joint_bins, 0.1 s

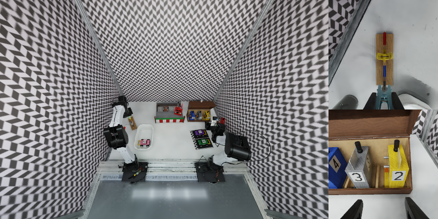R joints -19 90 21 48 -19 -6, 380 -379 95, 94 1 -34, 0 -100 -2, 52. L joints 13 104 97 -63 -5 -14, 401 417 179, 30 16 -94, 47 -88 0, 18. Camera -112 59 896, 63 1 -77, 0 -100 -1

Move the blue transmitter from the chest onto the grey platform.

138 116 122 123 138 132 125 128 128 128 128 128 128 31
